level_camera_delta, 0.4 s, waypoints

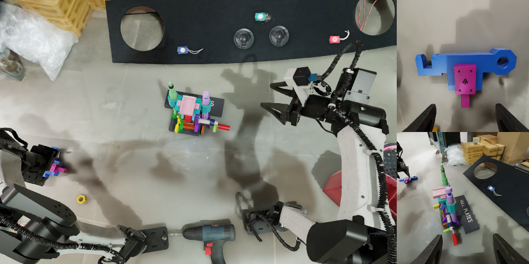R 191 538 276, -82 35 45, 49 3 87, 61. L -505 760 121, -15 99 5, 28 0 96, 72. Camera 829, 0 95 31, 100 0 0

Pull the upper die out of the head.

R499495498501499499501 L495499501501499502501
